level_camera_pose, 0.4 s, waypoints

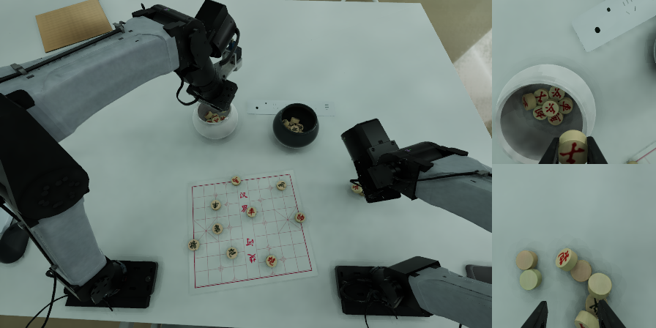R 324 500 175, 48 83 27, 20 20 -96, 45. L -66 435 357, 15 96 25, 86 -1 -51, 25. Camera 561, -1 92 40, 100 1 0
R581625294548583527520520404045 L484609339515596525586499449025

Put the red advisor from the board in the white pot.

R583627293552581527519519404046 L480610343513596524588500453014
